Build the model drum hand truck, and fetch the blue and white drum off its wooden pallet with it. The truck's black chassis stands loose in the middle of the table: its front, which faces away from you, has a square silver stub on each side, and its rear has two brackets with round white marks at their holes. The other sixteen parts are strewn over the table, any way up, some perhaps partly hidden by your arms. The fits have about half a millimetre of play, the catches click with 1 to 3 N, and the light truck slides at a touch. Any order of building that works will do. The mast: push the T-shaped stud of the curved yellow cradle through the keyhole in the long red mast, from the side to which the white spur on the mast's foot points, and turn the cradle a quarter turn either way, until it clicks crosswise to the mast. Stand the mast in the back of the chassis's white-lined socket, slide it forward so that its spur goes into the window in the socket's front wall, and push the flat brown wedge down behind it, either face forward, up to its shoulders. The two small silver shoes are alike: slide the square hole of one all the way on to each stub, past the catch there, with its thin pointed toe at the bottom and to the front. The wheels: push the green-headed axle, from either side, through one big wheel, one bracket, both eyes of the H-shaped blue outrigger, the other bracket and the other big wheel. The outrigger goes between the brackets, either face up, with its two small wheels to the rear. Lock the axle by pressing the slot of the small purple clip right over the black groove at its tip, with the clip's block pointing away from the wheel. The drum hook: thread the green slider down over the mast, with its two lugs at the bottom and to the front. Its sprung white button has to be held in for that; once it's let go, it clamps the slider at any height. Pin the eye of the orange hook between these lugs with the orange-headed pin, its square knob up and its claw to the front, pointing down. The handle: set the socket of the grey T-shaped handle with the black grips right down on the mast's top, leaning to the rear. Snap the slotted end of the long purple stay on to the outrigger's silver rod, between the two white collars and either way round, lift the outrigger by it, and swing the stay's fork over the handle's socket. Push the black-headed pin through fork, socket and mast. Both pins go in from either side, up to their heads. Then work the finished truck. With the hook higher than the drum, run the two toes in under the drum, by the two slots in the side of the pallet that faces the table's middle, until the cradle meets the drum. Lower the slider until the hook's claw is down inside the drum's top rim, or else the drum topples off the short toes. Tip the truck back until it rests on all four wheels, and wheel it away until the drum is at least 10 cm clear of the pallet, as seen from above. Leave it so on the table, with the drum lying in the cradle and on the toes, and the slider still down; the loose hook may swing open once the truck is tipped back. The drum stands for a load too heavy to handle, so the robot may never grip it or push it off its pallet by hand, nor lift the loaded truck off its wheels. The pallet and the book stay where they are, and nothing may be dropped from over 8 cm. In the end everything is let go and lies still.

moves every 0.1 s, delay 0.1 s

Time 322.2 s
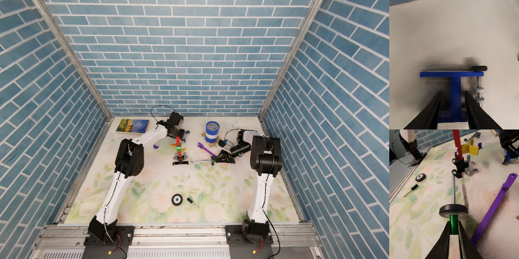C550 R531690352419554478494529596015 L473696397522588543595491470040

L504500501
L504500501
L504500500
L503499500
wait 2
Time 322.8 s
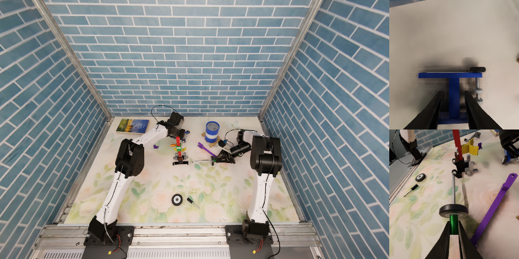C550 R531690352419554478494529596015 L473696398522587543595490470040

hold
L499500500500500500460
L499500500500500500460
L499499500500500500482
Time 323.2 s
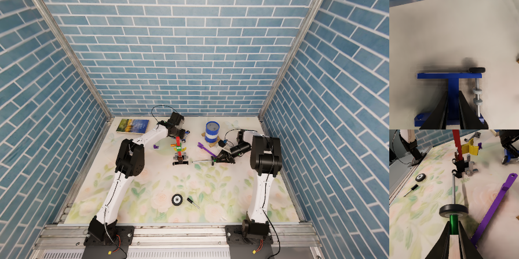C550 R531690352419554478494529596015 L473697398522587543595490470015

L499499500500500500485
L499499500500500500485
L499499500500500500485
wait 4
R501499500 L499495500
R502499500500501500500 L499491500
R501500500 L493481497500501502490
L487471495500502503490
R500501499 L478464488501505506490
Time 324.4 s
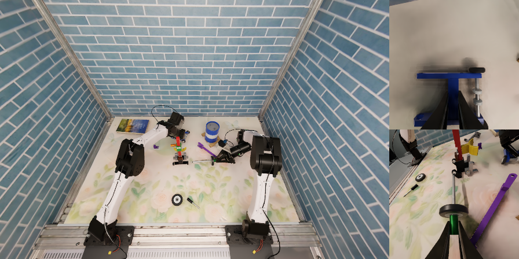C550 R531690352419554478494528596015 L473696397522588542595491470015

L471457480501508508490
L469454481502509508490
L466452483504509508490
R499501498 L464455482505510508490
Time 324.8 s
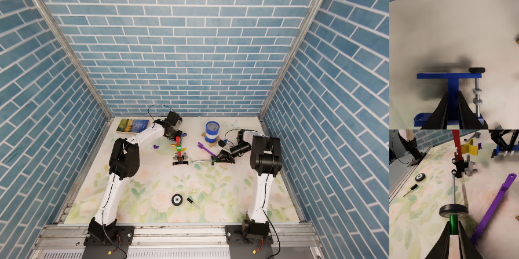C550 R531690352419554479494528596015 L465688389518591538592498462015

R499501498 L462463477504510509490
R500502498 L462466475504511510490
L463467475504511509490
L465468474504511509490
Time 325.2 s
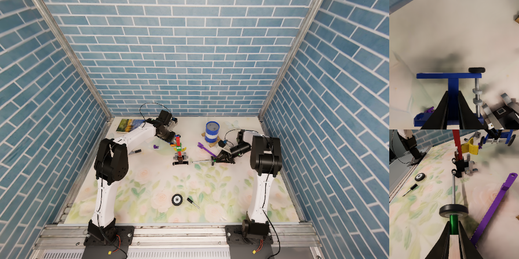C550 R531690352419554479494528596015 L456684381514592535588504453015

L465470472504511509490
L465472471504511509490
R500501500 L466475470503511509490
L467478469503511509490
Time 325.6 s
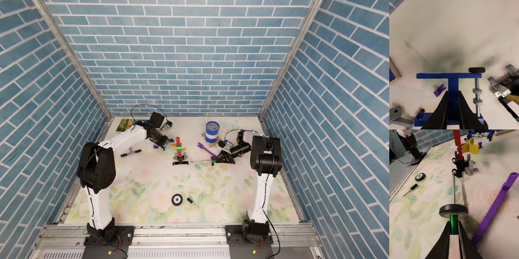C550 R531690352419554478494528596015 L446679372510594534582511444015

L467481467503511508490
L467483466502511508490
L468485466502511508490
R500501500 L470487467503511508490
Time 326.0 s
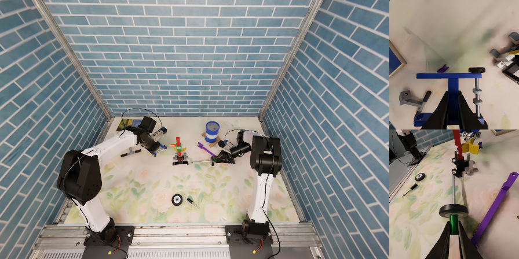C550 R531690352419554479494528596015 L436676359506595531574517435015

R500502500 L471490464502511508490
L473494463501511507490
L476496464501511506490
L480497469502510505490
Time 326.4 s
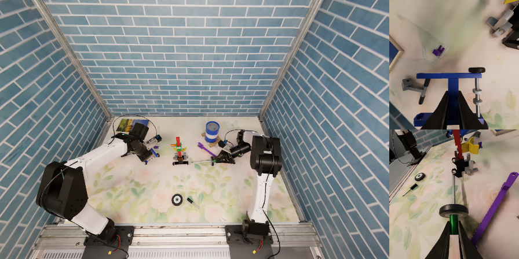C550 R531691352419554479494528596015 L430677349503596529567520428015

L497502472501510500490
R500501500 L512506475501509496490
R500501500 L515504484502507495490
L526505486501507490490
